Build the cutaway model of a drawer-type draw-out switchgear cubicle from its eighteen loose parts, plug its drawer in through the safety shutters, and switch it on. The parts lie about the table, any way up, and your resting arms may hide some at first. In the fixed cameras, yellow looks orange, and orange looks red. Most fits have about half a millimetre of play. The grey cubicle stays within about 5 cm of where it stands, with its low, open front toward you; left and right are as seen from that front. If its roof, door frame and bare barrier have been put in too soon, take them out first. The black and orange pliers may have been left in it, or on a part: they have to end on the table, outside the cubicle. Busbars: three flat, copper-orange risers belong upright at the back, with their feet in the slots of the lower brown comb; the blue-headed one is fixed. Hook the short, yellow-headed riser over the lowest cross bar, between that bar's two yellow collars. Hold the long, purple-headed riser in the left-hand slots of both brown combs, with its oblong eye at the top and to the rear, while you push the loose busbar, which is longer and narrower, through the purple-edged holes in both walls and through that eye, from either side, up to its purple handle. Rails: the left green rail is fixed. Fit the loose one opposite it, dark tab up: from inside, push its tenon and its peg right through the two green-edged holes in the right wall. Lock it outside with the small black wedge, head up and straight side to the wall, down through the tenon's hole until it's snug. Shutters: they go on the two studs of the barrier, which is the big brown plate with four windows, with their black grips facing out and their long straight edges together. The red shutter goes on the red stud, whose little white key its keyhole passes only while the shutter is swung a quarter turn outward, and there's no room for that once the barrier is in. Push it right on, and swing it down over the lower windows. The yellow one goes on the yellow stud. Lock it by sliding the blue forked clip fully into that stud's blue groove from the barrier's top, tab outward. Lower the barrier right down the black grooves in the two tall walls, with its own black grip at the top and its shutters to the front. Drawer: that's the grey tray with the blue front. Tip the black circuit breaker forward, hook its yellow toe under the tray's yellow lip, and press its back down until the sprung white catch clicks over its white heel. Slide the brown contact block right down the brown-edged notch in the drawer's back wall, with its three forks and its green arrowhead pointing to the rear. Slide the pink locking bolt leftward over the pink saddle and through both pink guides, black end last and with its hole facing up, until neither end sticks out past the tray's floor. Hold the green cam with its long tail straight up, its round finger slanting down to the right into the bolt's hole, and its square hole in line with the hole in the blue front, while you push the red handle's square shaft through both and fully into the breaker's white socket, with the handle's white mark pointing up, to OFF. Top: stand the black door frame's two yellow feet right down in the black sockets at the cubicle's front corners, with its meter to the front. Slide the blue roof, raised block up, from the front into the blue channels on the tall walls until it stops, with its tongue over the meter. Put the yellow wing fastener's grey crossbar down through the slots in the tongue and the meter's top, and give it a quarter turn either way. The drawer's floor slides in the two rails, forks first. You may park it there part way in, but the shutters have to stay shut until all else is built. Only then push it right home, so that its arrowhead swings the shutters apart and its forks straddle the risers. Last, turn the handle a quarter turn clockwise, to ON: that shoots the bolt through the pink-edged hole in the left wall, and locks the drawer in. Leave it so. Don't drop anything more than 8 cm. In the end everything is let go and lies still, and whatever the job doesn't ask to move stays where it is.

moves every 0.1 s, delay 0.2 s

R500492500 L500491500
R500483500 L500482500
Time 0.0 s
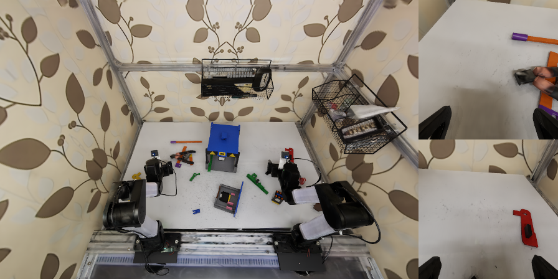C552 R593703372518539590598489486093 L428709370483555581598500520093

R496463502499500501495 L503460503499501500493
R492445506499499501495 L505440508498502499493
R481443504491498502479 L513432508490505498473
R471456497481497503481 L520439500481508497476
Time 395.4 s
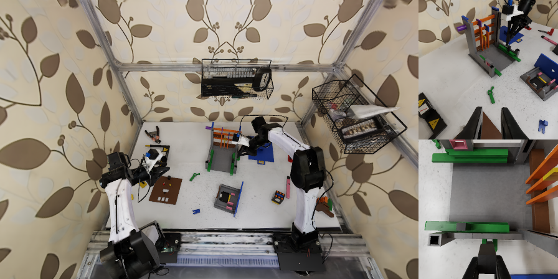C552 R539700383450586509519501598015 L450664341568545558565501424022

R499502502
R499503502
R499503502
R498502502
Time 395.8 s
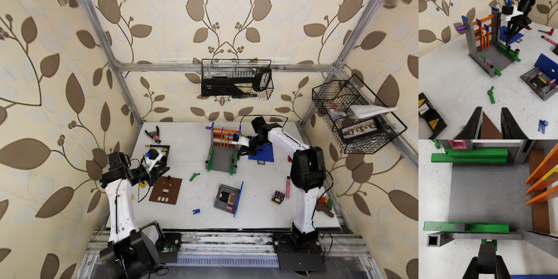C552 R539701383450586509519501598015 L450664341568545558565501424022

R498502502
R499502502
R499502502
R498503502
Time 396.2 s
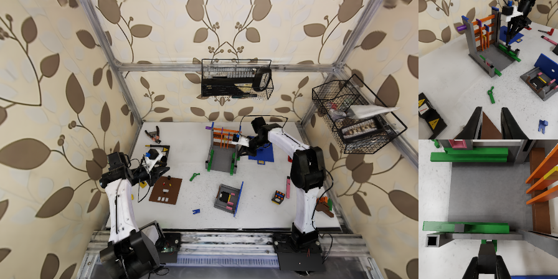C552 R539701383450586509519501598015 L450664341568545558565501424022

R498503502
R499502502
R499504502
R498506502
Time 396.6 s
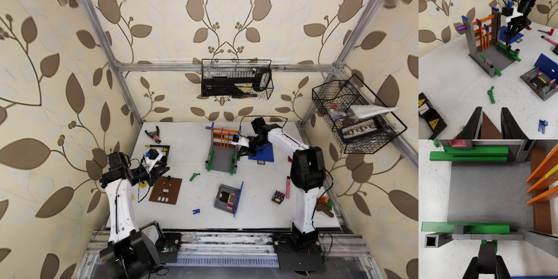C552 R539702383450586509519501598015 L450664341568545558565501424022

R498507502
R498510502
R499512503
R500500500500500500490
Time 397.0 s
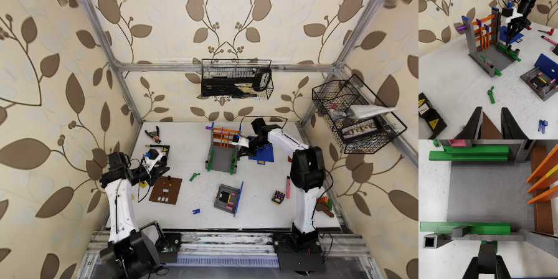C552 R540702383448585509520502598015 L450664341568545558565501424022

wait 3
R499503500501500498490
R499506500501500496490
R499509499501500496490
R500512499501500496490
R500515499500500495490
R500515498500500496490
R499518498500500496490
R499521499500500496490
R499522499500500496490
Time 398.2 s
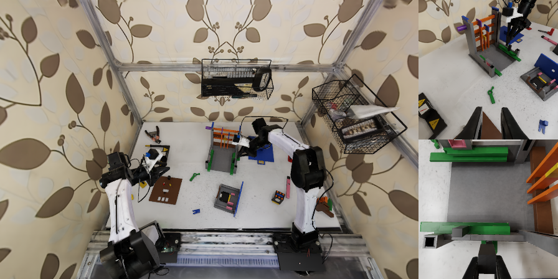C552 R540702383448585509520502598015 L450663341568545558565502424022

R498524499500500496490
R500500500500500500490
hold
hold
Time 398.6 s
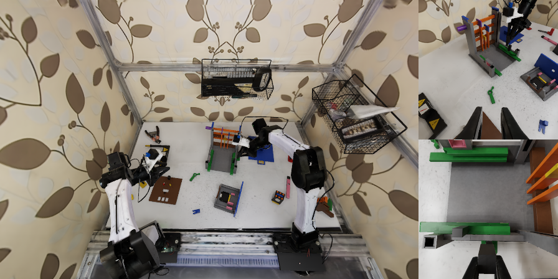C552 R540702383447584510520501598015 L450663341568545558565502424022

hold
R500504500500500498490
R500507500499500496490
R500510499499501494490
R501512499499501494490
R502515498498501494490
R502518497498501495490
R502520497497501494490
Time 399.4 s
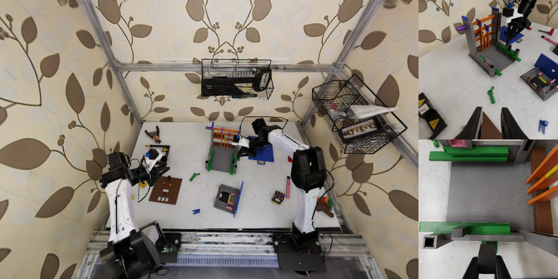C552 R539702383448585510519501598015 L450663341568545558565502424022

R502523497497501494490
R502526497497501494490
R502528497497501494490
R500528498498501496490
R498529499499500497490
R500500500500500500490
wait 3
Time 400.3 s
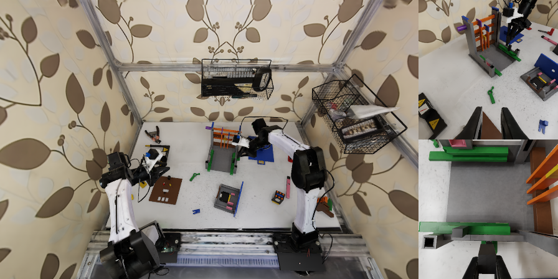C552 R539702383448585510519500598015 L450663341568545558565502424022

R499499501
R498496502
R498494503500501499490
R498494503501501498490
R498494504
R499496503
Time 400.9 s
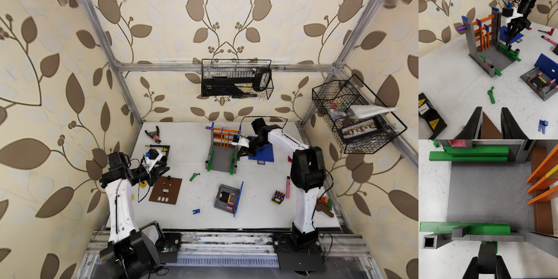C552 R539702383449585509519501598015 L450663341568545558565502424022

R500498501
R500498501
R500498501
R500498501
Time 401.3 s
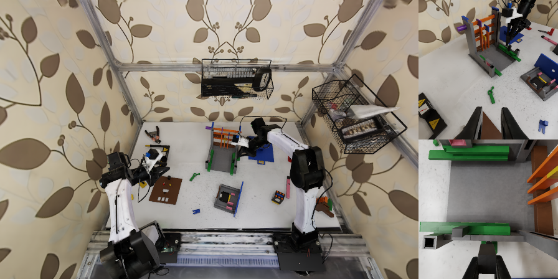C552 R539702383450586509519501598015 L450663341568545558565502424022

R500498502
R500498502
R500498501
R500498501
R500498501
R500498501
R500498501
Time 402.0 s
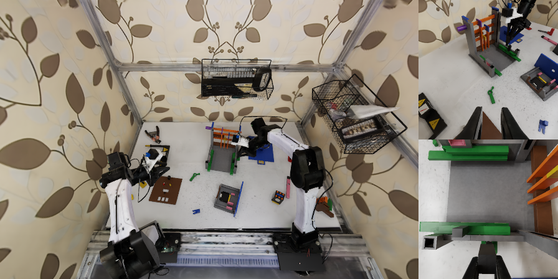C552 R539702383450586509520501598015 L450663341568545558565502424022

R500501501
R499504501501500499490
R499505501
R499508501
R498511501
R498514501500501499490
R498516501
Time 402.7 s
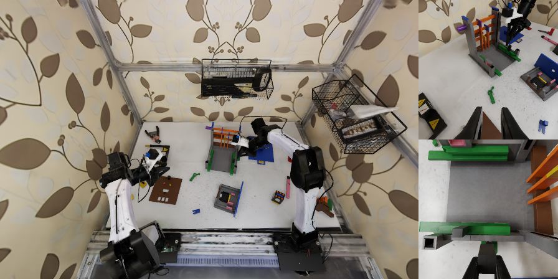C552 R539702383449586510520500598015 L450663341568545558565502424022

R497519501
R497521501
R496524501
R500500500500500500490
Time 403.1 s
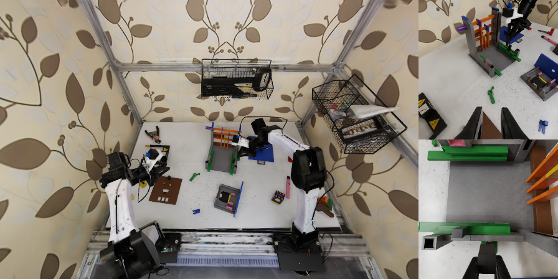C552 R539702383449586511520500598015 L450663341568545558565502424022

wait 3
R500504500499500499490
R501507499499499497490
R502510499498499496490
R502510499498499496490
R502513498497499496490
R502516498497499496490
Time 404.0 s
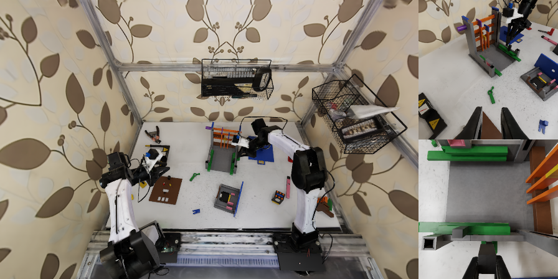C552 R539702383449586511520499598015 L450663341568545558565502424022

R503518497496499495490
R504521496496499495490
R504522496496500495490
R504525496496500495490
R503528496496500495490
R503530496496499495490
R501530498497499496490
R500530499498499497490
R500530499498499497490
R500500500500500500490
hold
R500500500
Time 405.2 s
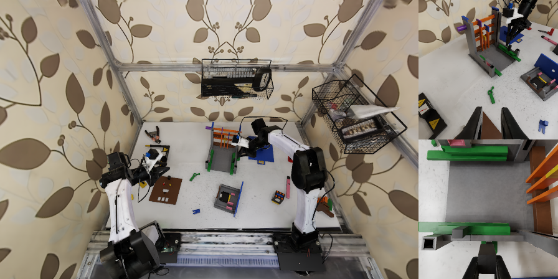C552 R539702383449586511520499598015 L450663341568545558565502424022

hold
R502504500499500498490
R502507500499499497490
R503510499498499496490
R503510499498499496490
R503512498497499495490
R504515498497499495490
R504518497496500495490
R505521496496500495490
R505521496496500495490
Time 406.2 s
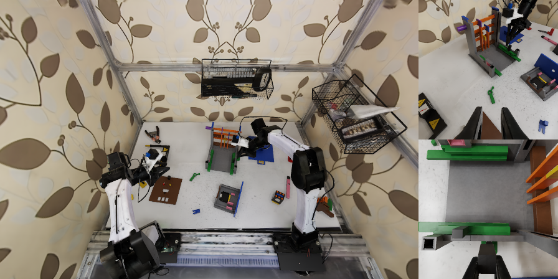C552 R539702383450586511520499598015 L450663341568545558565502424022

R505524496496500495490
R505527496496500495490
R505529496496500495490
R503529498497499496490
R501529499498499497490
R500500500500500500490
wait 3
R501501501500499498490
R501500502500498497490
R501499503500498496490
R501498503500498495490
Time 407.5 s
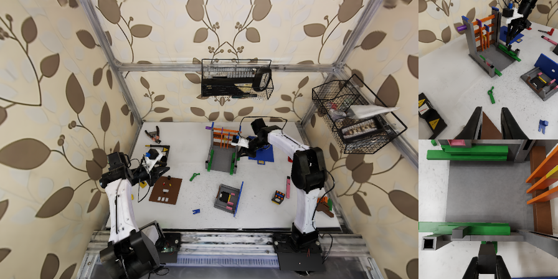C552 R539702383450586511520499598015 L450663341568545558565502424022

R502497502500499497490
R503497502
R503497502
R503497502
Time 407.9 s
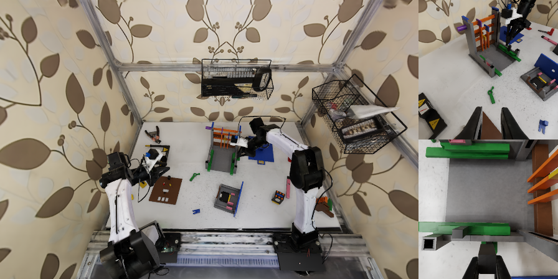C552 R539702383453588510519499598015 L450663341568545558565502424022

R503497502
R502497502
R502497501
R501497501
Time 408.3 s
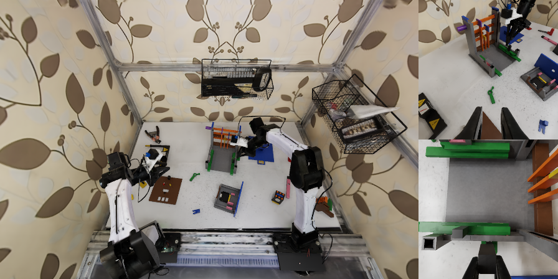C552 R539702383453588510519500598015 L450663341568545558565502424022

R501497501
R500497501
R500498501
R500498501
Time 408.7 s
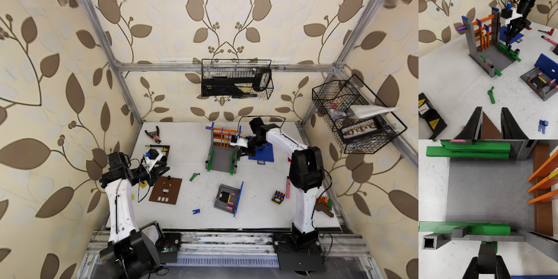C552 R539702383453588509518499598015 L450663341568545558565502424022

R500498501
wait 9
R502501502
R504503503
R505505504501501499490
R507507505
R508509506
R507511506
R507514506
R506517505
R505519505
R504522504
R504524504
R500500500500500500490
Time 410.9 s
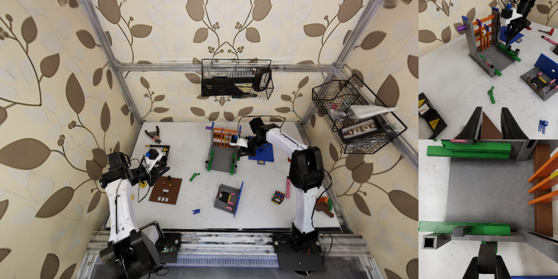C552 R539702383453588509518499598015 L450663341568545558565502424022

hold
hold
hold
R501502501
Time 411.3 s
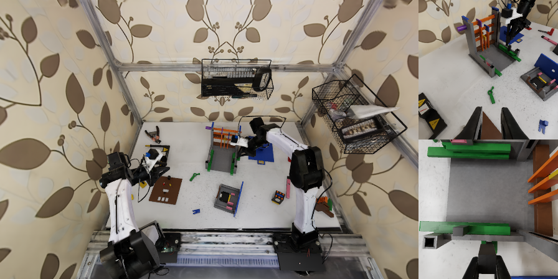C552 R539702383453588509518499598015 L450663341568545558565502424022

R501502501
R500496500 L503496503503503502500
R500490500 L507491506505505505500
R502481500 L511483512510509508500
R506473500 L514477516513512512500
R504458499502506505490 L514475519516512513500
R501442498503512509490 L515476520517512514500
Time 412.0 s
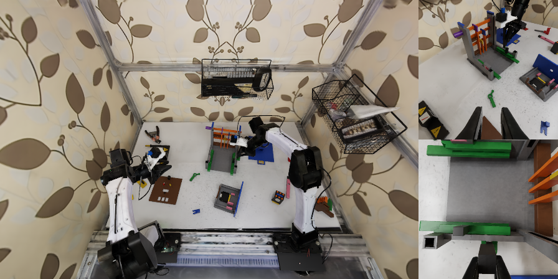C552 R539702383455589508518500598015 L454659344571544555557510419022

R495435496504518513490 L517476519517511513500
R488437492502522516490 L518475519518511513500
R484446489500523519490 L520473519519511513500
R482456486498523521490 L521472519520511512500
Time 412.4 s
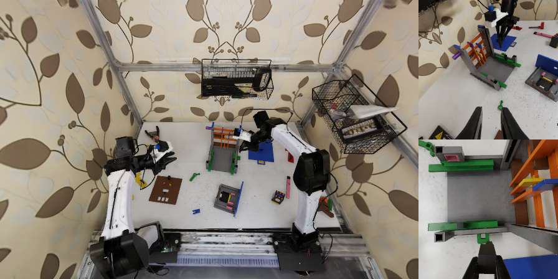C552 R541685385452585522531493595015 L462650349574543551543529414022

R478458484497521524490 L525473520520510511500
R476455485497520526490 L528475520520510510500
R469454487498518528490 L527489521514505508500
R462456489498517529490 L524500524509501505500
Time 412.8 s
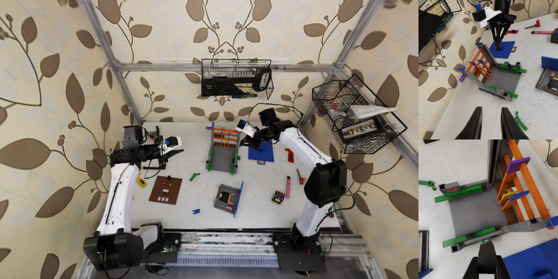C552 R539673382447577535552498585015 L472641353578540547526547416022

R453464489497514529490 L512505520505497504500
R448471490496512529490 L503505516503495502500
R457478494496510525490 L497505511501495502500
R459477493496509525490 L497505508500496501500
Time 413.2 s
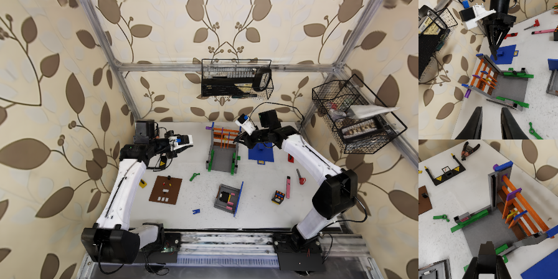C552 R529663380437565543564511576015 L478640356579540547521555419022

R459472491497509526490 L498505506500497501500
R465473490498507523490 L498505505500497501500
R463468486497506525490 L498505504
R463466485497506527490 L499503502
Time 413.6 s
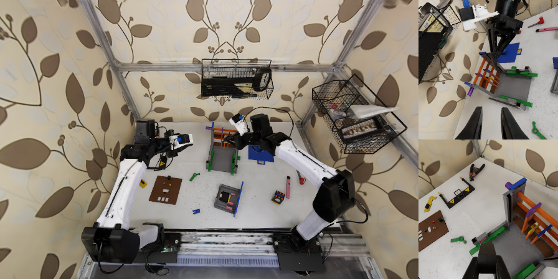C552 R517661378431556546567526569015 L478640358577540549522556420022

R470470485497505524490
R469469481496503525490
R470466479495503527490
R476469481496502523490
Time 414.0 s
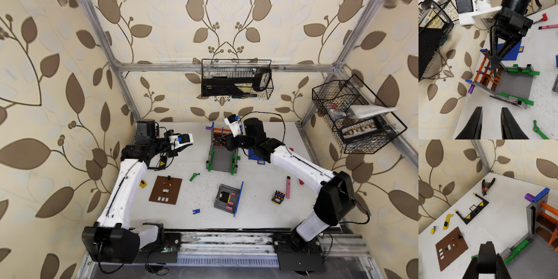C552 R508657375425545548565540564015 L478641358576540551523556420022

R477469479496501523490
R481469481496500522490
R482472479496500521490
R484474480497499519490
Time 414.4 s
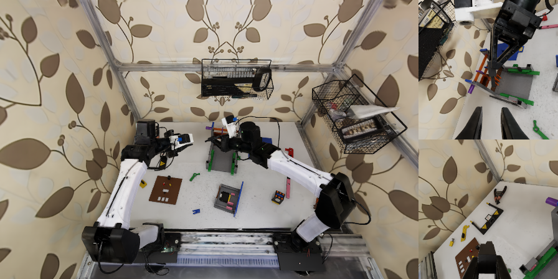C552 R502652371420534549559554560015 L478641358576540550523556420022

R487475481497499517490
R490477483498499516490
R492478484498498514490
R493480483499498513490
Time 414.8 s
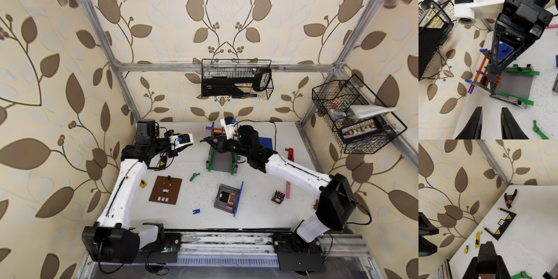C552 R498649367417527548553563557015 L478641358576540550523556420022

R493481483499498512490
R493482483499497512490
R493482483499497511490
R496484485499497510490
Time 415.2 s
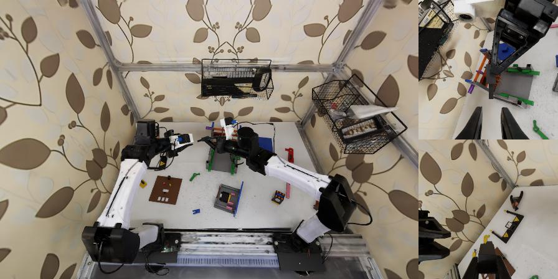C552 R496647366415522548549568555015 L478641358576540550523556420022

R497486487500498508490
R498488488501498507490
R499488488501498506490
R499489488501497506490
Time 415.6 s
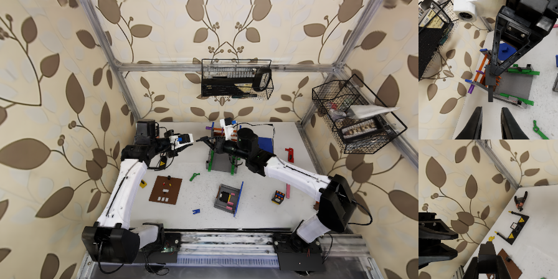C552 R495646365415520548547570554015 L478641358576540550523556420022

R499489488501497506490
R498489490501497505490
R498491493501498504490
R498495496
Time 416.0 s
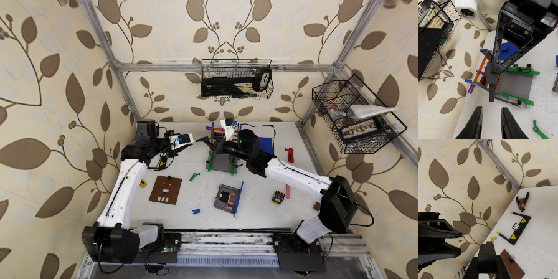C552 R495644363414517548544571554015 L478641358576540550523556420022

R499500497
R499503499
R500503499
R500502500
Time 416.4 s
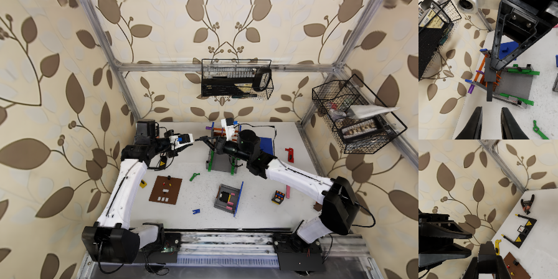C552 R495643362413514547542572555015 L478641358576540550523556420022

hold
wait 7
L505502503
L510504507500501500500
L513506510
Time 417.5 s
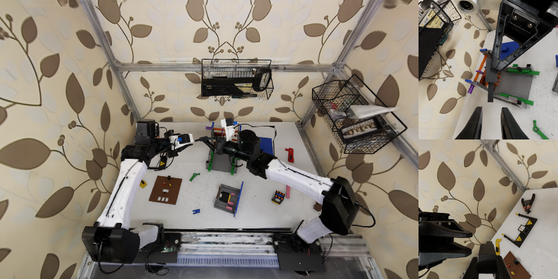C552 R495643362413514547542572556015 L478641358577541550523555420022

L511507515
L508508517
L506507517501497501500
L505505516501497501500
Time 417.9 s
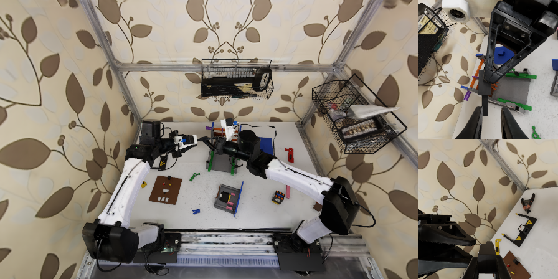C552 R495643362413515547542572555015 L482642358579540547520555419022

L504505515501497500500
L503505515500496500500
L503505515500496500500
L503504514500496501500
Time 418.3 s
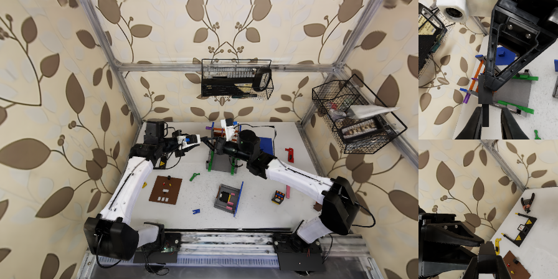C552 R495643362413515547542572555015 L485644360579540547520555419022

L502505513501497501500
L501504512501497501500
L500502511
L500502510501497500477
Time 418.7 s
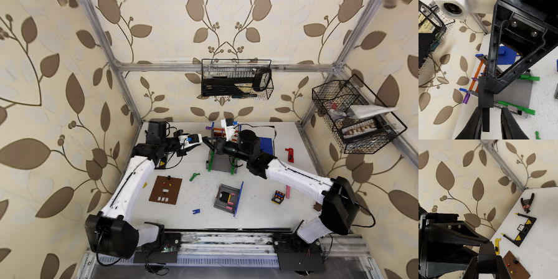C552 R495643362413515547542572555015 L486645361578541547520555419022

L500501509501498500477
L501502507499499499492
R500498501 L501502506500499500494
R499498500 L501502505500499500494
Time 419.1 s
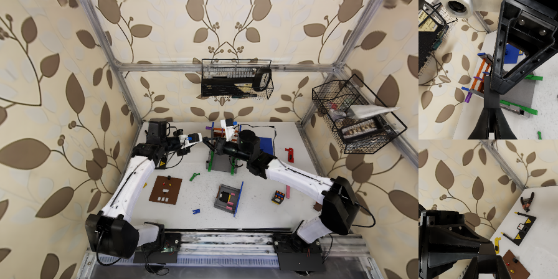C552 R495644362413516547542572555015 L486645362577540549521556420007

R498497499 L500501503500499500494
R498497498 L499501503
R498497498 L499501502
R498497498 L499501502
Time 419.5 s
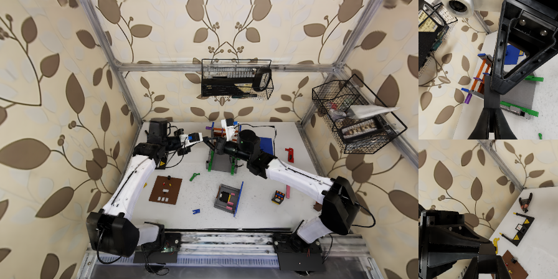C552 R496644363414516548543572555015 L486645363578540548522556420007

R498497498 L499501502
R498497498 L499501502
R498497498 L499501502
R498497498 L499501502
R498497498
R498497498
R498497498
R498498498
R498498498
R498497498
R498498498
R501502501500500499514
R503506504500501497514
R503506503500501497512
R504508505500501496500 L499500498
R506508503500500496500 L499499498
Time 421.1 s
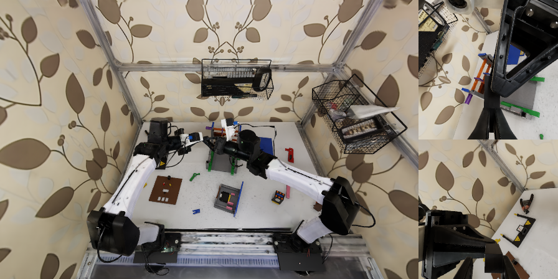C552 R495643363413515547543572555028 L486645364578540549522556420007

R509508501500500496500 L499499498
R514507497499499496500 L499500498
R518507494499499496500 L499500498
R519506493499499496500 L500499498
R521503494500500497500 L500498498
R520501496500501497500 L500499498
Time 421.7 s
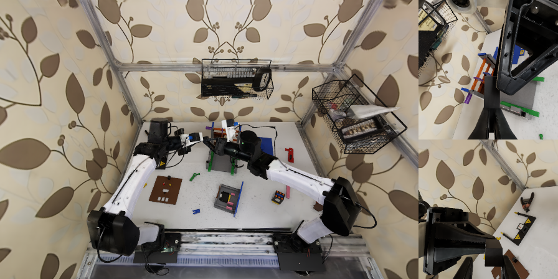C552 R497644361412515546542572556028 L487645364578540548522555420007

R520500496500502497500 L499499499
R520499498500503497500 L499499499
R521506502499505496500 L501497497
R520514505497506495500 L501497496
